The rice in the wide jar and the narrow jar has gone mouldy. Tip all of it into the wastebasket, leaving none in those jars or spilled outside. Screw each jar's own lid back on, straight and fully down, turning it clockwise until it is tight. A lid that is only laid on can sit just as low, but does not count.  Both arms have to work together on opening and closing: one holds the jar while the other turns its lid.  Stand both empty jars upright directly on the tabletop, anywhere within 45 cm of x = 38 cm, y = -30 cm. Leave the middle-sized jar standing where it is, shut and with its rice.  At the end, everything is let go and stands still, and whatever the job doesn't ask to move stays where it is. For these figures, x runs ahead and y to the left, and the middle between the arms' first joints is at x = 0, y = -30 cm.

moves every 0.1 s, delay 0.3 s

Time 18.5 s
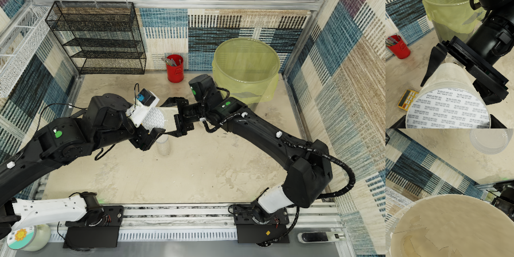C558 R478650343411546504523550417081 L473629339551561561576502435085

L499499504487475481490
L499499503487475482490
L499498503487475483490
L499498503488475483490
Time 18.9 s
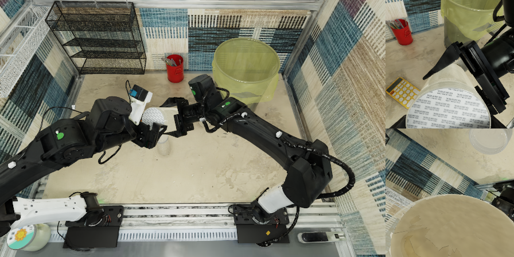C558 R478650343411546504523550417081 L472630339547561564586481453085

L499498503488475483490
L499498503488475483490
L499498503488476483490
L499499503489476483490
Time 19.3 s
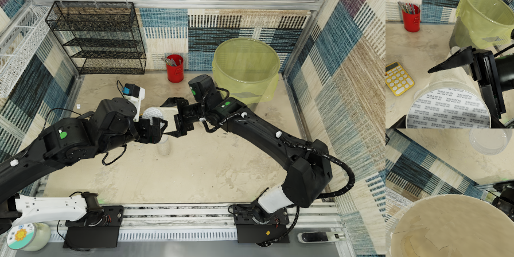C558 R478650343411546504523550417081 L472631339543562565590465473085

L499499502489476483490
L498499502489476484490
L499501502488476484490
R499499497 L499503502488476485490
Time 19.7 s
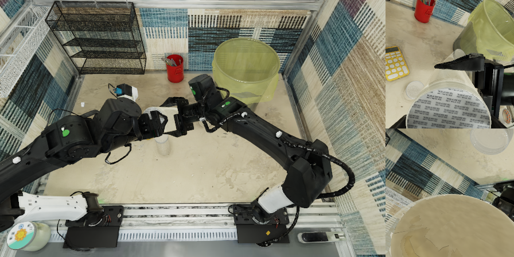C558 R478650344412546505522550417081 L471631338539564566585447501085

R499499496 L499504502491482490490
R498497497 L497511501493488497490
R498496498 L495516499495494503490
R498496498 L495516498496496506490
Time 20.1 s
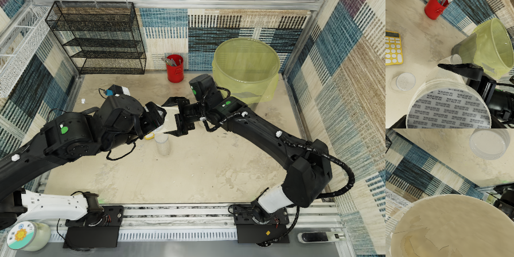C558 R478651344412548505522550416081 L471628339539562568570432522085

R498496498 L495516498496497507490
R498496498 L495516499497498507490
R498496499 L496514499497498506490
R498496498 L498511500498499505490
